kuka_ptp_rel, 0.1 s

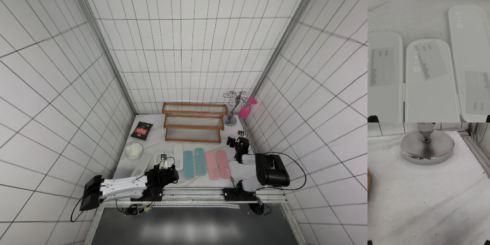R joints -6 88 22 41 4 3, 381 -360 90, 89 -18 -41, -20 -98 -1, 93. L joints -73 49 24 -45 -45 -64, 162 183 94, 75 -3 -66, -1 -100 3, 88. Camera -127 61 889, 65 0 -76, 0 -100 0

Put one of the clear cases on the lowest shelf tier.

L: PTP_REL {A1 -2.48, A2 2.04, A3 0.98, A4 -2.40, A5 0.43, A6 -4.03}
L: GRIP(87.6)
